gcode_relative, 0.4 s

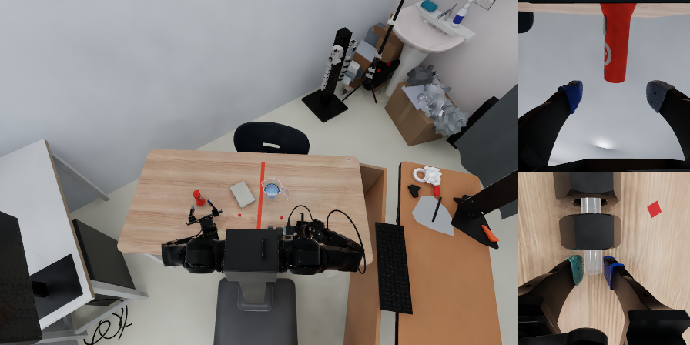R 193 -178 30, 18 38 -91, 98 -4 18, 18. L 301 265 102, 91 39 -16, -39 92 -1, 70. Camera -163 -38 1292, 47 3 -88, 2 -100 -2

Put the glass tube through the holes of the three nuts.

T1 G91 G1 X-0.1 Y0.4 Z0.0 A0.0 B0.0 C0.0 S40.3
T2 G91 G1 X0.0 Y0.0 Z0.0 A0.0 B0.0 C0.0 S70.4
